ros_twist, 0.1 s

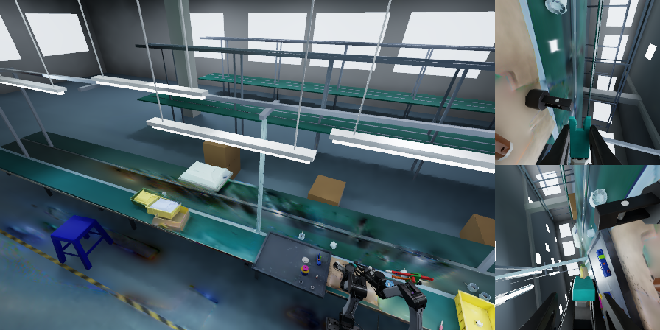R 410 119 136, 68 72 -13, -22 4 -97, 49. L 421 156 130, 94 -26 -22, 23 -2 97, 21. Camera -861 589 1754, 80 25 -54, 30 -95 0

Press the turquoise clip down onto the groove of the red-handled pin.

right_twist: {linear: {x: 0.016, y: 0.016, z: -0.009}, angular: {x: 0.00, y: 0.00, z: 0.00}}
right_gripper: {position: 0.050}
left_twist: {linear: {x: 0.000, y: 0.000, z: 0.000}, angular: {x: 0.00, y: 0.00, z: 0.00}}
left_gripper: {position: 0.000}
